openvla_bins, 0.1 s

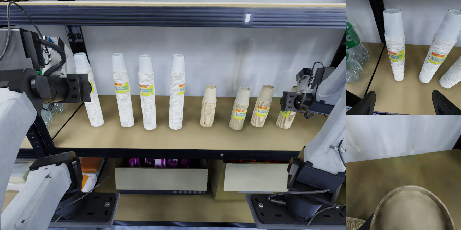R 449 -49 696, 18 -10 98, 98 11 -17, 61. L -271 -74 506, -7 -17 98, 100 -4 6, 78. Camera 430, 1 -84 -53

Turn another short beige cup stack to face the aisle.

128 128 128 128 128 128 148 128 128 128 128 128 128 217
